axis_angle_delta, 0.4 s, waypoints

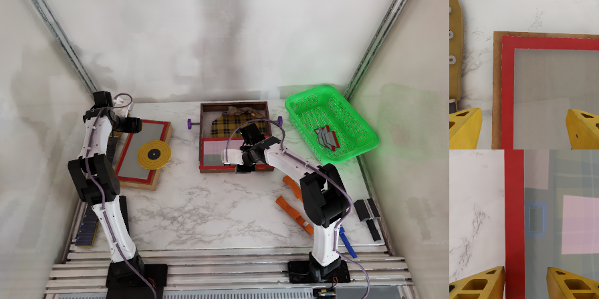R 385 -46 76, 21 42 -88, 97 2 24, 31. L 555 391 119, 51 -13 -85, -15 -99 5, 60. Camera -104 1 986, 52 0 -85, -2 -100 -1

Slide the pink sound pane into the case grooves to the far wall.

right position: 3.7 -0.4 -0.1; rotation: -0.94 0.09 -0.32 1.4; gripper: 3.1
left position: 0.0 0.0 0.0; gripper: 6.0
